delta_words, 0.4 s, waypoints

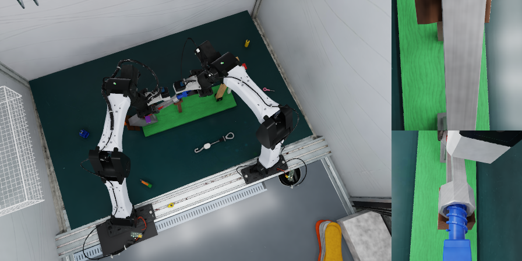R -26 891 380, -58 80 -10, -35 -14 93, 17. L -166 956 333, 44 90 1, 28 -12 -95, 28. Camera 1093, 0 97 25, 100 0 0

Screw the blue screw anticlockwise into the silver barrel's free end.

R left 6 away 6 tipaway 19 ccw 9 tipleft 5 close 17 L left 2 away 2 tipaway 1 close 28
